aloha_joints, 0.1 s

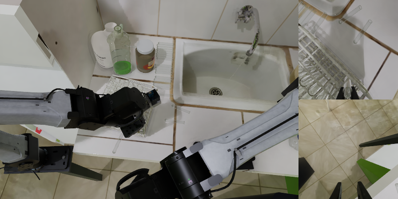R joints 114 78 55 -41 -4 -24, -141 -21 122, -24 37 -89, 67 73 12, 23. L joints -76 85 49 -22 -6 -11, 102 -35 86, 23 -49 -84, -90 -44 1, 10. Camera -113 -43 685, 43 -3 -90, -4 -100 1
[-1.331, 1.479, 0.857, -0.390, -0.107, -0.194, 0.10, 1.984, 1.359, 0.959, -0.714, -0.074, -0.427, 0.25]

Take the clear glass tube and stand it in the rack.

[-1.332, 1.477, 0.857, -0.384, -0.112, -0.191, 0.00, 1.984, 1.359, 0.959, -0.714, -0.074, -0.427, 0.24]
